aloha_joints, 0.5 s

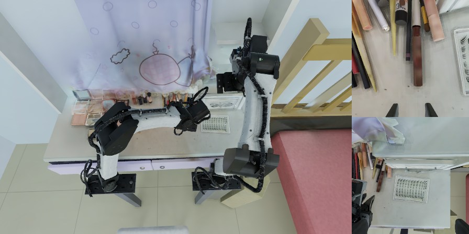R joints -12 77 98 -83 -6 -11, 278 -269 302, 48 1 -88, 2 -100 0, 94. L joints -61 109 77 -38 -21 -43, 258 -111 62, 46 -10 -88, -24 -97 -2, 29. Camera -176 -39 835, 52 -3 -85, -3 -100 1
[-1.063, 1.910, 1.338, -0.661, -0.360, -0.755, 0.31, -0.211, 1.342, 1.703, -1.447, -0.112, -0.200, 1.00]

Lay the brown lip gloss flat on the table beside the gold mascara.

[-1.034, 1.984, 1.404, -0.626, -0.366, -0.736, 0.30, -0.211, 1.342, 1.703, -1.447, -0.112, -0.200, 1.00]
